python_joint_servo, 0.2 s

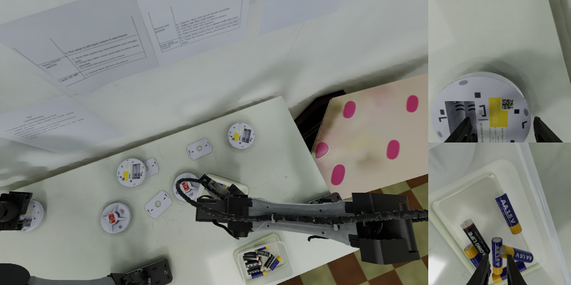R joints 68 99 59 -45 12 39, 149 -37 43, 22 1 -97, 46 -88 10, 21. L joints 39 124 93 -48 -7 -27, 340 613 42, 8 21 -97, 92 -39 -1, 71. Camera 155 -6 746, 26 -8 -96, -34 -94 -1
right.servo_j([1.188, 1.721, 1.027, -0.780, 0.208, 0.680])
right.gripper.move(0.021)
left.servo_j([0.688, 2.162, 1.626, -0.842, -0.114, -0.473])
left.gripper.move(0.071)

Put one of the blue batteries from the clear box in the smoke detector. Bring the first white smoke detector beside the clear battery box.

right.servo_j([1.178, 1.722, 1.013, -0.782, 0.186, 0.672])
left.servo_j([0.689, 2.159, 1.623, -0.836, -0.112, -0.466])
left.gripper.move(0.070)
